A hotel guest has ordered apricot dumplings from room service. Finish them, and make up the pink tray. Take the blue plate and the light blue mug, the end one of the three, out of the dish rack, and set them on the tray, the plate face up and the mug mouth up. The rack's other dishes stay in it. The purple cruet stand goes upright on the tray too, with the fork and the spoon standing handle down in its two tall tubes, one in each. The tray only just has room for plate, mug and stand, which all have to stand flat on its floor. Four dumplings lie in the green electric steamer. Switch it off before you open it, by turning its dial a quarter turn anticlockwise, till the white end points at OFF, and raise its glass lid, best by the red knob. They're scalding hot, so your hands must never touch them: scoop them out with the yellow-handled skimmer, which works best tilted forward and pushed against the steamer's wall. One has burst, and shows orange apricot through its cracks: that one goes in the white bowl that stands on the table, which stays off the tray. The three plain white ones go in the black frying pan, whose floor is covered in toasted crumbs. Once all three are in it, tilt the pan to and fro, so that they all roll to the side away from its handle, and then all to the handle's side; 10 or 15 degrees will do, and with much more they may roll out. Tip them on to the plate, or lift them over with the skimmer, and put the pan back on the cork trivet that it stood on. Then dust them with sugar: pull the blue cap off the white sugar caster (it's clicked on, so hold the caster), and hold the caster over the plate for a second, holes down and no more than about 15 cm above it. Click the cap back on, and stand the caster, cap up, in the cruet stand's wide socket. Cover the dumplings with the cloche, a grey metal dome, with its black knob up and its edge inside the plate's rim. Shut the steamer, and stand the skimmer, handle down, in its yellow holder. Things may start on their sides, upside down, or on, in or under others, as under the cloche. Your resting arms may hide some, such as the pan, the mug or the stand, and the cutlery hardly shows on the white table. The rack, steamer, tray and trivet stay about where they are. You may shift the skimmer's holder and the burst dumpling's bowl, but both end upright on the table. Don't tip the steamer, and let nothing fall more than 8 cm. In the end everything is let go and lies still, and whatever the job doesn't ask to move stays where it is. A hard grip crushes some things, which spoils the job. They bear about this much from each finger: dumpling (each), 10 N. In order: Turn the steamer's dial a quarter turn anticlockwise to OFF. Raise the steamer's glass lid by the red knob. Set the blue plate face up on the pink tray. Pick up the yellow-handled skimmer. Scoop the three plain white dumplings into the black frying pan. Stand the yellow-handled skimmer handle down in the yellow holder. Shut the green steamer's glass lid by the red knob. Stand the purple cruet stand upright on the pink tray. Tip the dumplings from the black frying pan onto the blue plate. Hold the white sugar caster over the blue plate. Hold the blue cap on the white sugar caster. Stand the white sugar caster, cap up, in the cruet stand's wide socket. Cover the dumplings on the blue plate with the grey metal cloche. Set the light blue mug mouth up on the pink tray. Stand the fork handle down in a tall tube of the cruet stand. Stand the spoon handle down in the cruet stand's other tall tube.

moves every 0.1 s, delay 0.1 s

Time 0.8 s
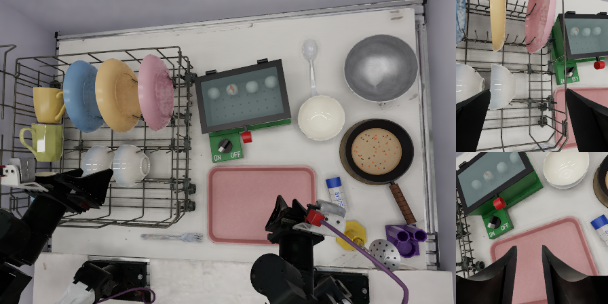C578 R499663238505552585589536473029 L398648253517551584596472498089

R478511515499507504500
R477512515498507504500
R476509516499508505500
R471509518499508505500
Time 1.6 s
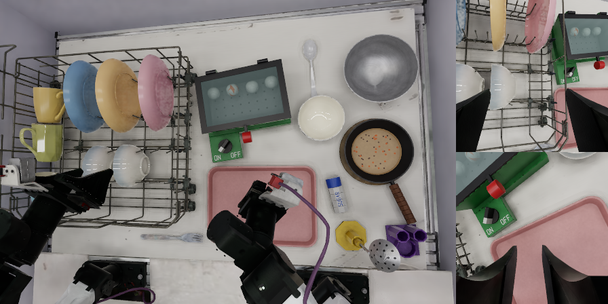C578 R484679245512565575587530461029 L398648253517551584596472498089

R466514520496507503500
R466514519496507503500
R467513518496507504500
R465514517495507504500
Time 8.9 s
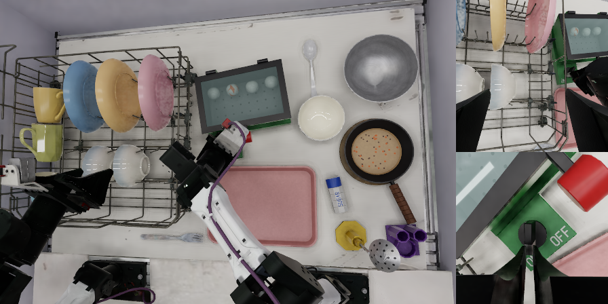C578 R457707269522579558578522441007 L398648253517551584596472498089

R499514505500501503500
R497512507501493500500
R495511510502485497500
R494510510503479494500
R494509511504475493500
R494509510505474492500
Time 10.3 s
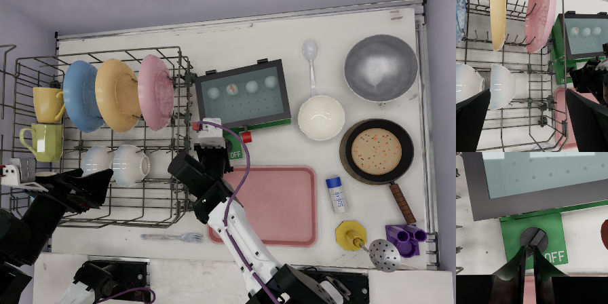C578 R455707271495566575600502505008 L398648253517551584596472498089

R495507501509469493500
R497507497508469492500
R497507495508468492500
R499507493508469492500
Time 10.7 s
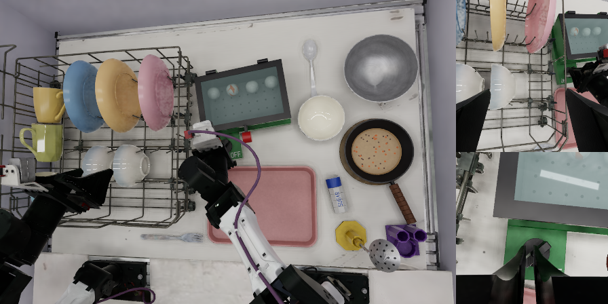C578 R453706272478559578595495530008 L398648253517551584596472498089

R501508492508470492500
R502507490508470492500
R503506489509469492500
R503506489509469492500
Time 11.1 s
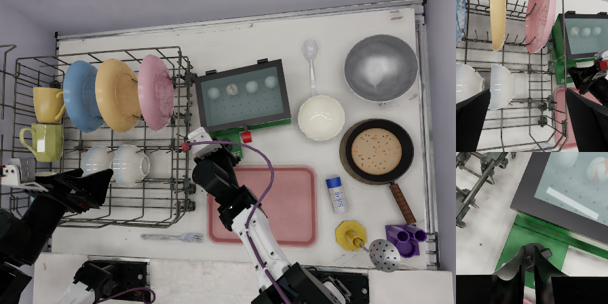C578 R452707272460552575584488553008 L398648253517551584596472498089

R504506489509469493500
R505507489509471494500
R507508489509472494500
R509509490507477495500
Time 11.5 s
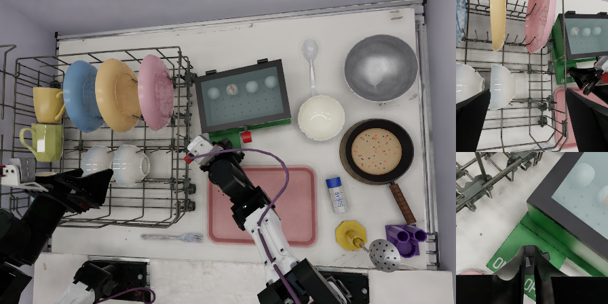C578 R452707271444546569569481570008 L398648253517551584596472498089

R510511490505481495500
R511512492502487495500
R512514492501491495500
R511515492499494495500
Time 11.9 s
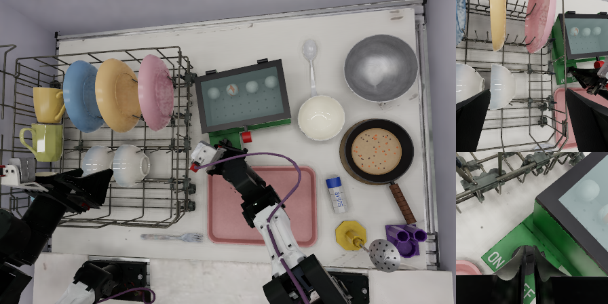C578 R453706271433542561556474579008 L398648253517551584596472498089

R510515492498497496500
R510515492497498496500
R509515492496499496500
R509515492496499496519
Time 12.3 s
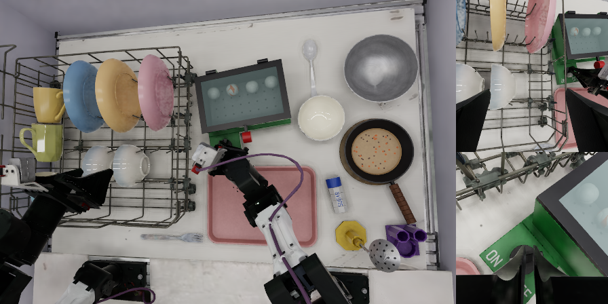C578 R453706271432541561554473580008 L398648253517551584596472498089

R509516492496499496519
R509516491496499496514
R506518488494499496500
R505517488494499496500
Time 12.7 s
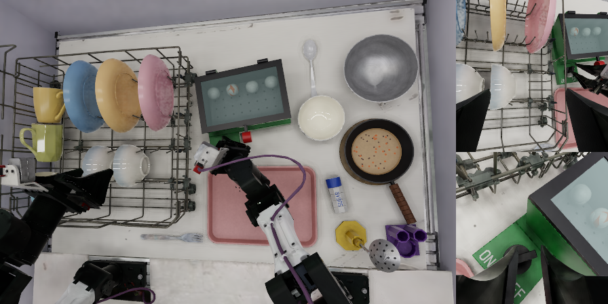C578 R454705272432539562555470578026 L398648253517551584596472498089

R504516489493499496500
R504516489493499496500
R511514483493499496500
R516511478492499496500
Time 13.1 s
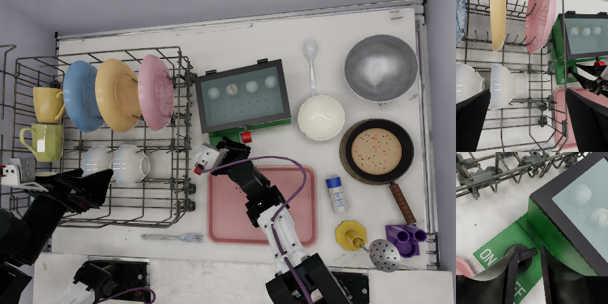C578 R455705272432539562554470579026 L398648253517551584596472498089

R517510478492499496500
R518499485496500498500
R511473496505500503500
R508464501509501505500
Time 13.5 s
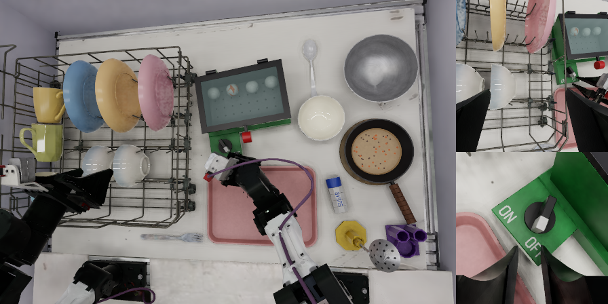C578 R462714261436554554551478583026 L398648253517551584596472498089

R504461505510501506500
R495459513513500508500
R487454522516499510500
R483452526518499511500
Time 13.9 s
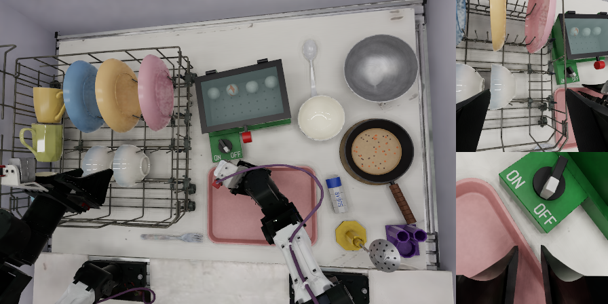C578 R469716255439561551552481584026 L398648253517551584596472498089

R482451528518499511500
R481451528518499511500
R481450529519499511500
R482452528518499511500
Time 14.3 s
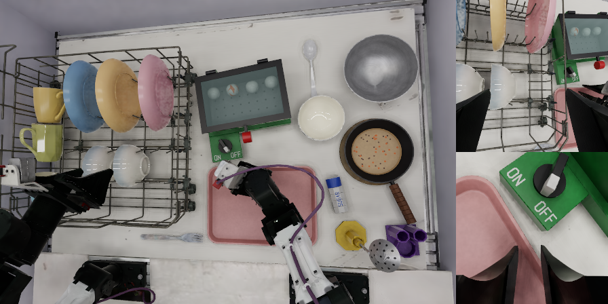C578 R469716255439560551552481583026 L398648253517551584596472498089

R482456527517499510500
R484463524515499509500
R488472518512499507500
R492481512508499505500
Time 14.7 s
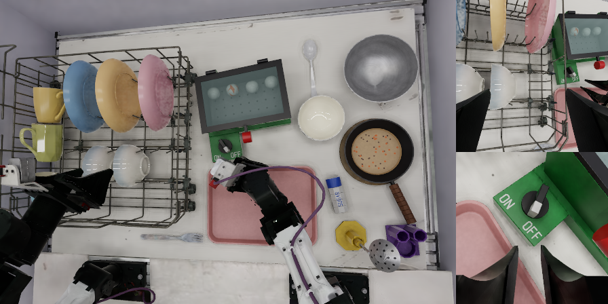C578 R466708260435551557553476582026 L398648253517551584596472498089

R495488508506500504500
R496491505504500503500
R498495503
hold
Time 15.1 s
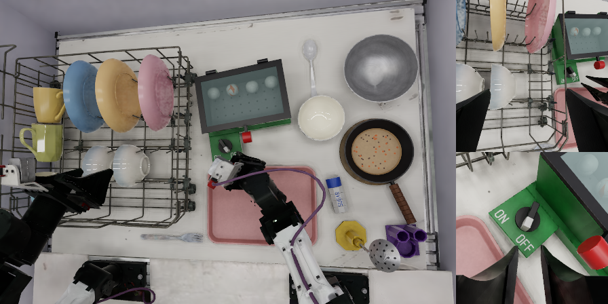C578 R464704262433546559553473581026 L398648253517551584596472498089

R501502499
R501503499
R501503498
R501504498
R501504498
R501503498
R501503498
R501504498
R501503499
R500501505500507503500
R498498511501514508500
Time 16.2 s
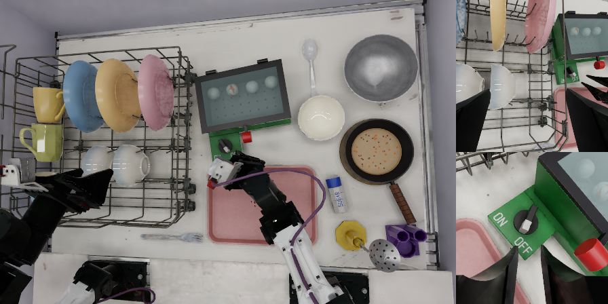C578 R464704262433544560553473580026 L398648253517551584596472498089

R496503513500519511500
R492511510498520512500
R490520505496517509500
R490523503496514507500
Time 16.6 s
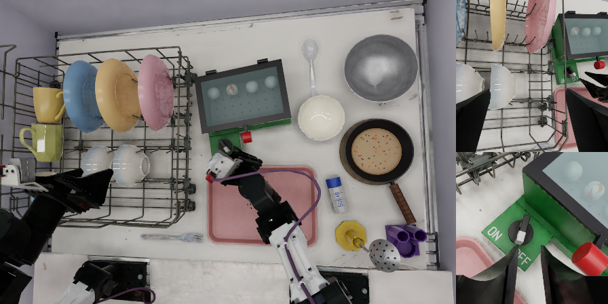C578 R461704265438539568565478573026 L398648253517551584596472498089

R492517506498510504500
R493512509499507503500
R495506511500505502500
R493501513502504502500
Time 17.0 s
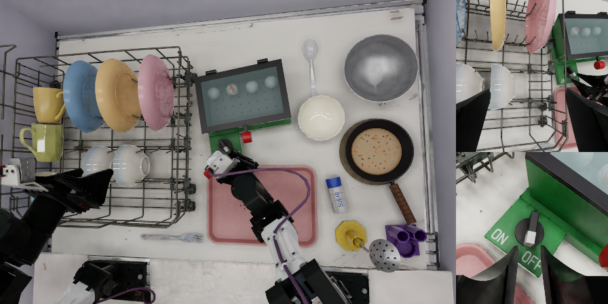C578 R459711266442541570571484568026 L398648253517551584596472498089

R494498511502503502500
R495497508502503501500
R497498505502502501500
R497498505
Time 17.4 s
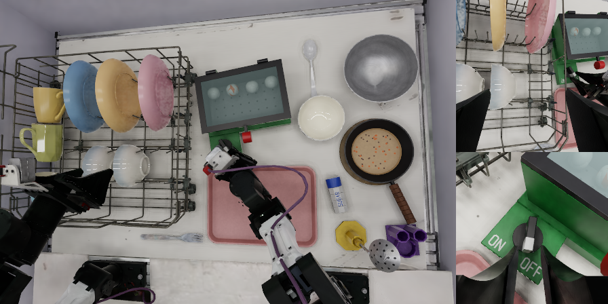C578 R458711267442540571572484567026 L398648253517551584596472498089

R497498504502502501481
R497499504501502501481
R497499504501502500487
R498499504502501500495
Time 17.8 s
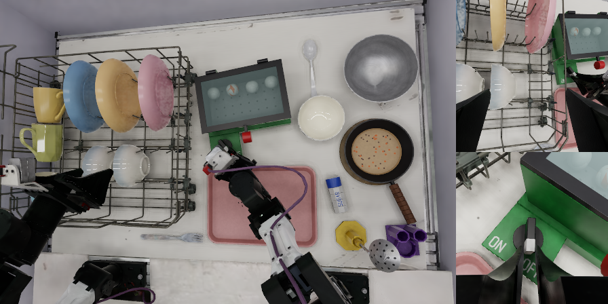C578 R458711267443539572573485567013 L398648253517551584596472498089

R498499504502501500495
R498499504502500500495
R496499502502495499490
R493500499502489499490
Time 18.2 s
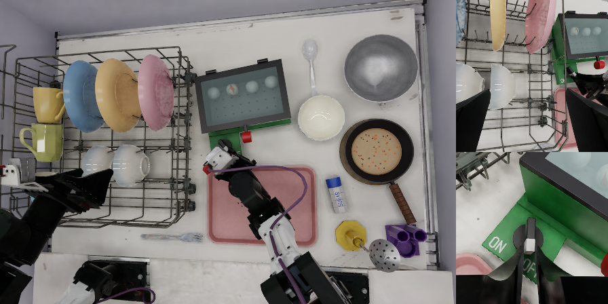C578 R458711267443539572573485566013 L398648253517551584596472498089

R494500499502486499490
R495500500502483499490
R496500501502482499490
R497499503502483499490
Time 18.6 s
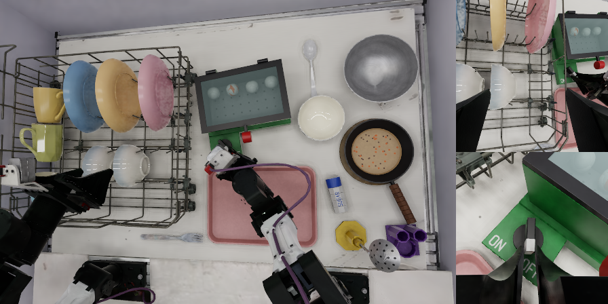C578 R458711268437539567568486572013 L398648253517551584596472498089

R498499504502486498490
R500498505503489498490
R500499505503493498490
R500498505503495498490
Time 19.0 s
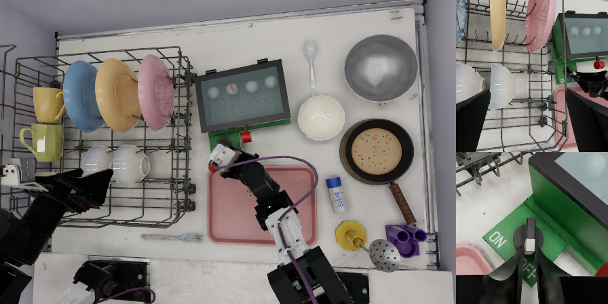C578 R458711268430539560561487578013 L398648253517551584596472498089

R500498505503496498490
R500498505503497498490
R499498504503497498515
R499499504503497498515
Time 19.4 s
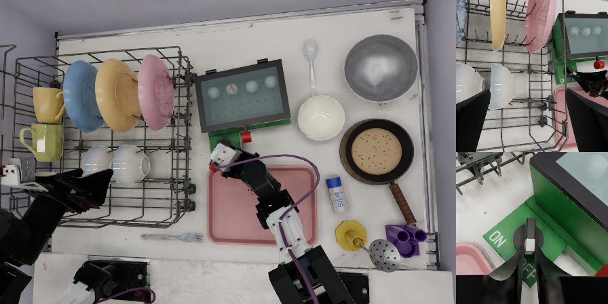C578 R458711268429539559560487579013 L398648253517551584596472498089

R500499504503498498513
R502502499
R503504496
R503504496
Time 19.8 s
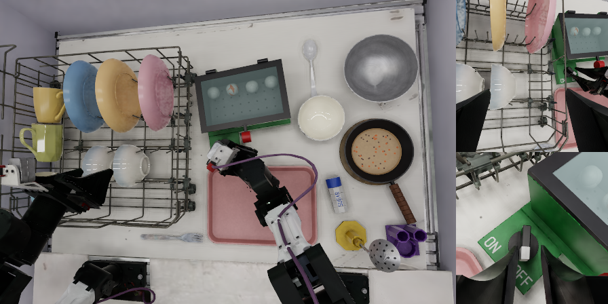C578 R457709270429537560558482580026 L398648253517551584596472498089

R502504496
R507502491497502500500
R513500487497504500500
R513499487497504500500
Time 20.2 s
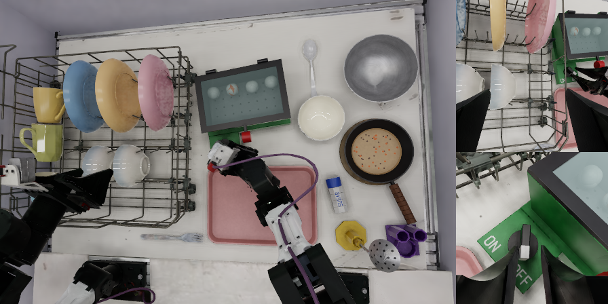C578 R458711269429539559557483580026 L398648253517551584596472498089

R513492489499504500500
R511489492500504501500
R512492490499505501500
R513495490498505500500
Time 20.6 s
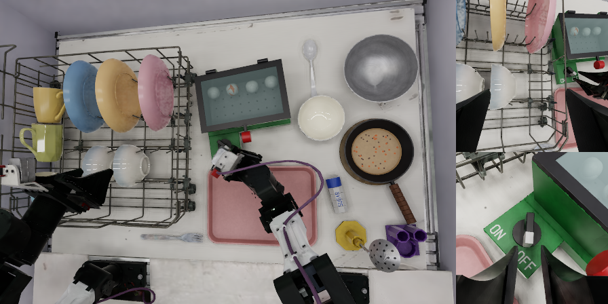C578 R461708266429538560558483580026 L398648253517551584596472498089

R511496492498505500500
R510496493498505500500
R510496493499505500500
R511496492498505500500
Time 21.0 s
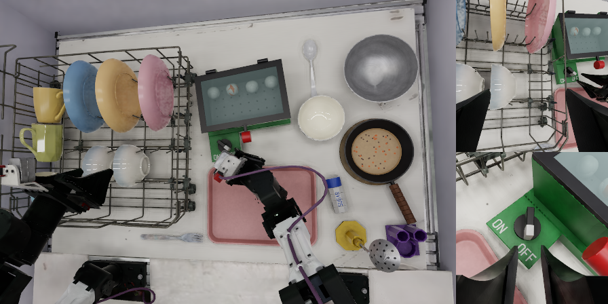C578 R463707264430538561559482579026 L398648253517551584596472498089

R509497493498504501500
R507497495498504501500
R506499497498504501500
R506500497498503500500
